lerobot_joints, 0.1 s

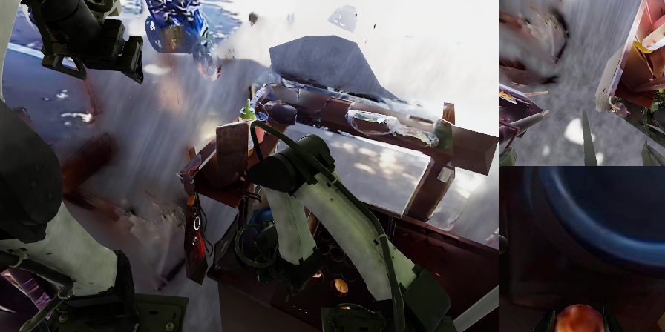R joints 44 158 40 58 15 23, 262 -33 -236, 52 16 -84, 30 -96 0, 33. L joints 12 78 100 -84 7 12, 282 268 304, 48 -2 -88, -4 -100 1, 92. Camera -177 16 548, 73 3 -69, 6 -100 3
{"right_j1.pos": 43.8, "right_j2.pos": 158.0, "right_j3.pos": 40.2, "right_j4.pos": 57.7, "right_j5.pos": 14.9, "right_j6.pos": 22.6, "right_grip.pos": 36, "left_j1.pos": 11.7, "left_j2.pos": 78.3, "left_j3.pos": 99.5, "left_j4.pos": -84.0, "left_j5.pos": 7.2, "left_j6.pos": 12.3, "left_grip.pos": 100}

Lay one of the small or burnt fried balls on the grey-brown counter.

{"right_j1.pos": 43.8, "right_j2.pos": 158.0, "right_j3.pos": 40.2, "right_j4.pos": 57.7, "right_j5.pos": 14.9, "right_j6.pos": 22.6, "right_grip.pos": 37, "left_j1.pos": 11.7, "left_j2.pos": 78.3, "left_j3.pos": 99.5, "left_j4.pos": -84.0, "left_j5.pos": 7.2, "left_j6.pos": 12.3, "left_grip.pos": 100}
